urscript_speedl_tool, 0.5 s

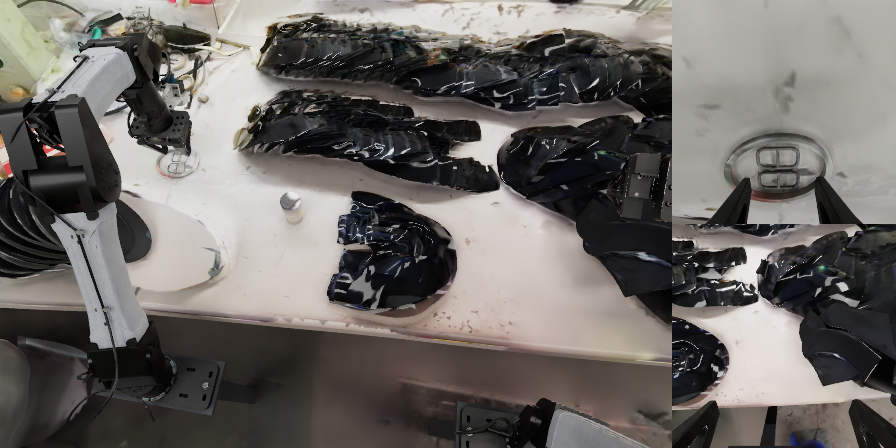R 368 432 234, 7 88 47, 99 0 -15, 95. L -352 714 505, 0 100 -2, 99 -1 -12, 48. Camera 750, -2 91 42, 100 2 0

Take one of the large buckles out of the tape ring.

speedl(in_tool([0.000, 0.000, 0.000, 0.00, 0.00, 0.00]), a=5) # right
rq_move(0) # right
speedl(in_tool([-0.004, -0.004, 0.012, 0.00, 0.00, 0.00]), a=5) # left
rq_move(128) # left
